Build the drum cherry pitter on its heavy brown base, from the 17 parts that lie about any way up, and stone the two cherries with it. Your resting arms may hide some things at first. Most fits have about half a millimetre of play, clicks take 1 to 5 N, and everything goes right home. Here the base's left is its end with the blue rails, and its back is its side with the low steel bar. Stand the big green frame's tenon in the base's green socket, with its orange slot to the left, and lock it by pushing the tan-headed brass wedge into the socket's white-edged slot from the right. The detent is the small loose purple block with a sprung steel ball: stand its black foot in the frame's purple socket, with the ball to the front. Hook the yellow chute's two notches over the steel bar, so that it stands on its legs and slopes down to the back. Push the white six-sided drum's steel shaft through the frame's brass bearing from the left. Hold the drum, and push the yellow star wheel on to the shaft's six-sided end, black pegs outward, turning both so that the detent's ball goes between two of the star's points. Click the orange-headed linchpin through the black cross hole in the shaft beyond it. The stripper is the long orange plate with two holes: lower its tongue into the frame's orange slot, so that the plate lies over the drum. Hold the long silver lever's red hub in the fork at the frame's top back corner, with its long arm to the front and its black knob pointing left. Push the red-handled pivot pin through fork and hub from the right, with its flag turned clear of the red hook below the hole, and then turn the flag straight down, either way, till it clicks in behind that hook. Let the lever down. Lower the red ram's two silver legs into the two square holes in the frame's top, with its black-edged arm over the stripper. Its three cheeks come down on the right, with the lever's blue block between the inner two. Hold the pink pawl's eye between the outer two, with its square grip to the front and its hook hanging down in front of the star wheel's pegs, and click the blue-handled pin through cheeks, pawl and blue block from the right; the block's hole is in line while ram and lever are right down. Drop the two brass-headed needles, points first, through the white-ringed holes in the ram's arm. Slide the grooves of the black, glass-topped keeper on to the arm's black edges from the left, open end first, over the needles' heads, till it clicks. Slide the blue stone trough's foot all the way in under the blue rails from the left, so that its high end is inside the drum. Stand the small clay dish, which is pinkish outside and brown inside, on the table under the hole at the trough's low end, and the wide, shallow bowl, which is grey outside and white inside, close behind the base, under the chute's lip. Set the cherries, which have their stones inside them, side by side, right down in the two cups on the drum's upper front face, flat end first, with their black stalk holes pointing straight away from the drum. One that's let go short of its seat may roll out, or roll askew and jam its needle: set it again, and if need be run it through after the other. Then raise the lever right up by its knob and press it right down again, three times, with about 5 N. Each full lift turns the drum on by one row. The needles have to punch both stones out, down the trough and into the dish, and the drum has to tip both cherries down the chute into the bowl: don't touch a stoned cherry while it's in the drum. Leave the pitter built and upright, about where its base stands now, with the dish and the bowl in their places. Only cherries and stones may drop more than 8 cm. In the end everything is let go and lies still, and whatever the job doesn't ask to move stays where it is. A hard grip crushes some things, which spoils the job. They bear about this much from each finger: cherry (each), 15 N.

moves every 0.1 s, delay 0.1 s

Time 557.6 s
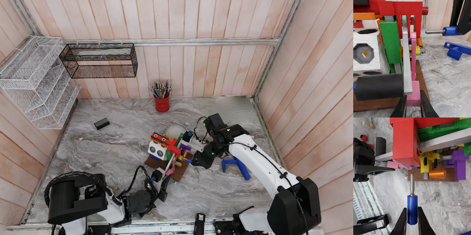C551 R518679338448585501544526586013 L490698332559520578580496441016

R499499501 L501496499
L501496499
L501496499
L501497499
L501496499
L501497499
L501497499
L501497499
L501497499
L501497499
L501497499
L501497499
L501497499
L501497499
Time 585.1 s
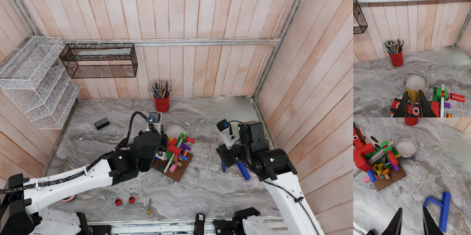C551 R543657340467576557585498552026 L484651359526530592596498473013

L504506500503499495490
L504498500503499495490
L505491501503499494490
L504488500503499494490
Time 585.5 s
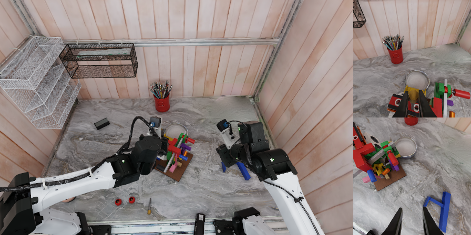C551 R543657340467576557585498552026 L484655359526530592596498473013

L504488500503499494490
L504489500503499495490
L504489500503499495490
L504489500503499495490
L504489500503499495490
L504489500503499495490
L503490500503499495490
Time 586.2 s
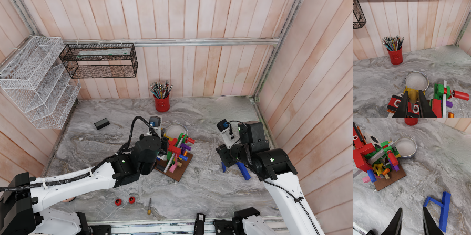C551 R543657340467576557585498552026 L484654359526529592596497473013

L503493500502499496490
L501495500
L501497500
L501498500
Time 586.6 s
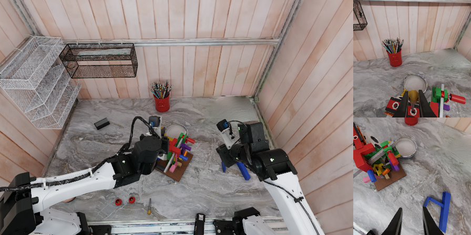C551 R543657340467576557585498552026 L485653359526527593596495474013

L501498500
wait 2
L501498500
L501498500
L501498500
L501498500
L501498500
L501498500
L500498500
L500497500
L500501500
L500504500
L500504500
L500508500
L499512499
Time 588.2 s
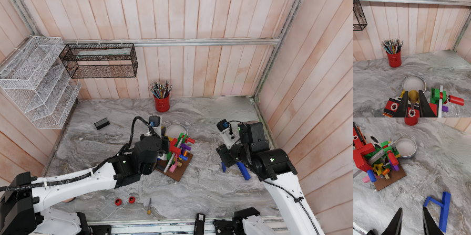C551 R543657340467576557585498552026 L485652359527525593596493474013

L499513499
L498515499
L498515499
L498513499
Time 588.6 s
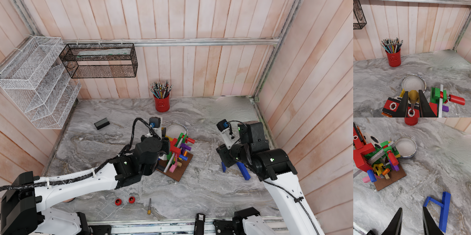C551 R543657340467576557585498552026 L485655359527525593596493474013

L498513499
L498513499
L498513499
L498515499
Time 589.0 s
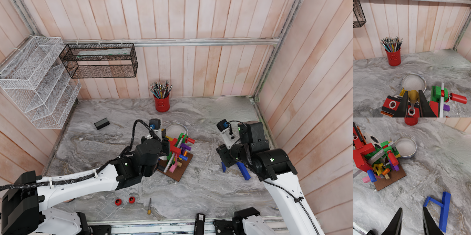C551 R543657340467576557585498552026 L485657359527525593596493474013

L498515499
L498515499
L499518499
L499521499498501503490
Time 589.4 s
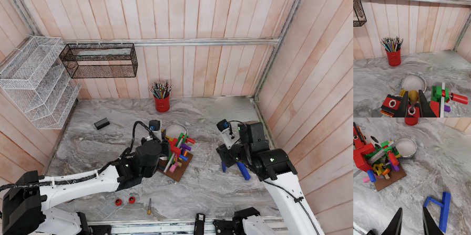C551 R543657340467576557585498552026 L485657359527523594596492475013

L499522498498502504490
L500500500500500500490
L500500500500500500490
hold
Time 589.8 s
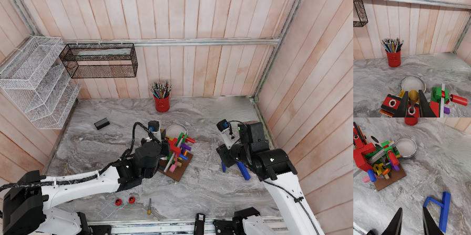C551 R543657340467576557585498552026 L485657359526522594596490475013

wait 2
L500501500497502504490
L501500500495504508490
L501501500495504507490
L500502499496503506490
